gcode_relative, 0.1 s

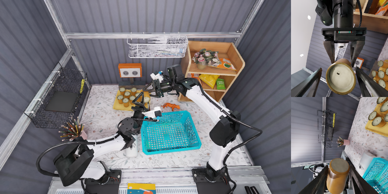R 361 54 330, -1 95 -32, 20 -31 -93, 50. L 321 63 330, 90 -31 31, 21 -31 -93, 78. Camera -123 60 873, 63 0 -77, -2 -100 -1

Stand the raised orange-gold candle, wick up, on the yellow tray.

T1 G91 G1 X0.0 Y0.0 Z0.0 A0.0 B0.0 C0.0 S11.6
T2 G91 G1 X-0.3 Y0.2 Z0.4 A0.0 B0.0 C0.0 S78.2
